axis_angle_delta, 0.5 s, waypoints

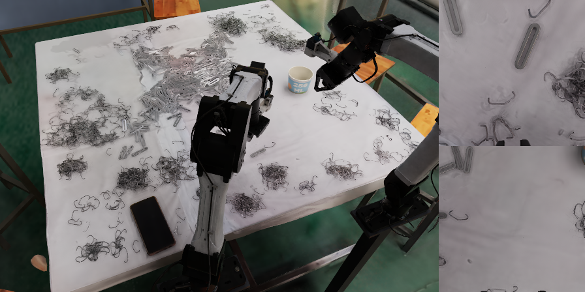R 334 -209 235, 42 13 -90, 33 -94 2, 35. L 322 24 117, 13 -10 -99, -84 -55 -6, 12. Camera -293 356 847, 62 -25 -74, -36 -93 0

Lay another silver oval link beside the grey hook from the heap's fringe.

right position: 8.1 14.8 -11.3; rotation: -0.10 0.16 0.98 22.1; gripper: 3.3
left position: -2.6 16.7 11.8; rotation: -0.23 -0.30 0.93 32.4; gripper: 1.3
